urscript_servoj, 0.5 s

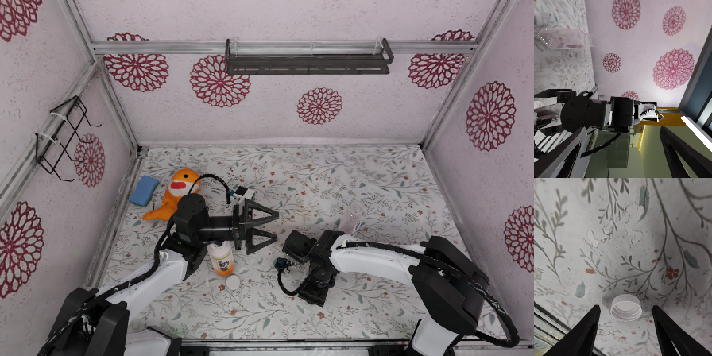R joints 53 100 60 -51 -1 -14, 171 -73 25, 0 0 -100, 92 -39 0, 65. L joints -22 74 35 37 67 -90, 228 47 263, 2 -100 -1, 2 -1 100, 91. Camera -130 59 878, 64 0 -77, -1 -100 0
servoj([0.9231, 1.7502, 1.0488, -0.8904, -0.0208, -0.2358]) # right
rq_move(71) # right
servoj([-0.3869, 1.2945, 0.6082, 0.6440, 1.1632, -1.5738]) # left
rq_move(0) # left

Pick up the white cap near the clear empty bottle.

servoj([0.9246, 1.7515, 1.0232, -0.8689, -0.0179, -0.2313]) # right
rq_move(72) # right
